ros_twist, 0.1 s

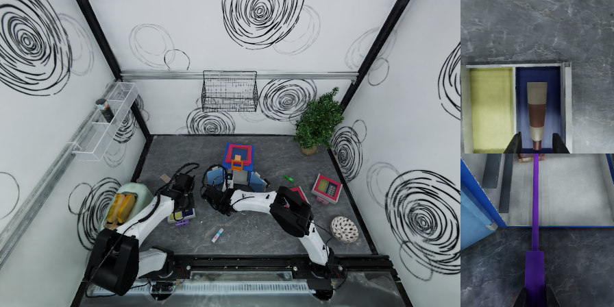R 323 57 34, 69 -9 -72, -15 -99 -2, 16. L 254 262 63, 32 10 -94, 26 -97 -1, 25. Camera -126 52 888, 64 0 -77, 0 -100 1

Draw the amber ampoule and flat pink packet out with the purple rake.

right_twist: {linear: {x: -0.067, y: 0.003, z: 0.003}, angular: {x: -0.01, y: 0.07, z: -0.02}}
right_gripper: {position: 0.000}
left_twist: {linear: {x: 0.000, y: 0.000, z: 0.000}, angular: {x: 0.00, y: 0.00, z: 0.00}}
left_gripper: {position: 0.024}
